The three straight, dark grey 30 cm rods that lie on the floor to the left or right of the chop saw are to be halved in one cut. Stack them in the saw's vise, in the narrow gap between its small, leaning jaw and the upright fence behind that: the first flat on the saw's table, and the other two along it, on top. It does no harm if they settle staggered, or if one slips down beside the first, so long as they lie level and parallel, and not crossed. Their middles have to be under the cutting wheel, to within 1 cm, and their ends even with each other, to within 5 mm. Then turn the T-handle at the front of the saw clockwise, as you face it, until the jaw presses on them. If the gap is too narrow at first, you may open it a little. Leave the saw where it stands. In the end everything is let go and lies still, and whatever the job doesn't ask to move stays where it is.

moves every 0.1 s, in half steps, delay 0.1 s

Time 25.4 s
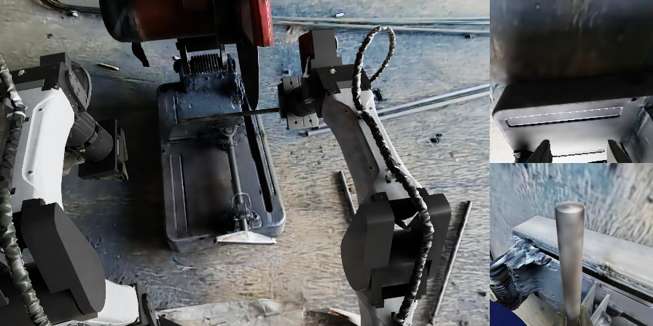C558 R521647375472582550512555417010 L443644336516598513484490598040

R502528508 L499500494
R502524508 L499500496
R504516507
R501502506
R499492504
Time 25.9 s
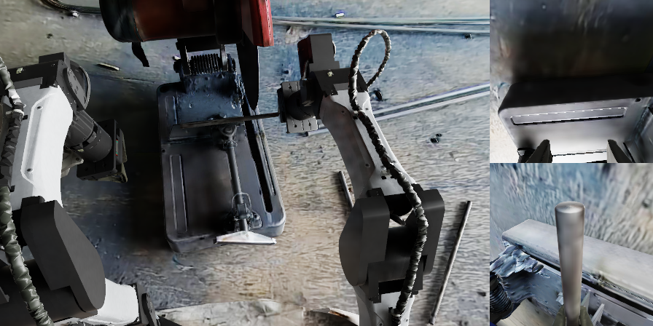C558 R522652376472583548513552416010 L443644335516598511484492598040

R499490504
R499492502
R499494502
R499494502
R498496500
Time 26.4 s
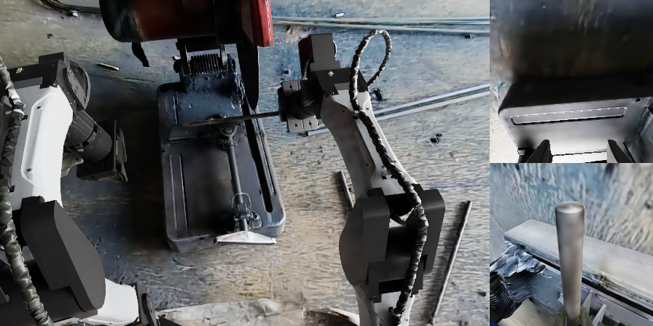C558 R522651376472583549513553416010 L443644335516598511484492598040

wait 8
R500506502501500498490
R501514506
R502522508
R502532508
R503544505
R503552505
